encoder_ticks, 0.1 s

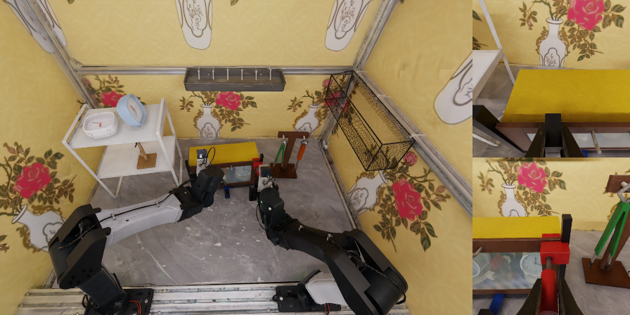R joints 31 81 27 43 25 6, 375 -163 169, 98 10 -17, 10 -100 -1, 16. L joints -49 102 68 2 -49 -25, 405 39 198, 94 8 -33, 9 -100 1, 16. Camera -63 -63 801, 65 -2 -76, -2 -100 1
2398,2974,2354,2536,2330,2116,16,1487,3207,2824,2076,1486,1766,16

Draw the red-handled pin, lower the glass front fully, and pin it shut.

2381,3014,2380,2572,2303,2102,11,1487,3205,2816,2081,1486,1766,12
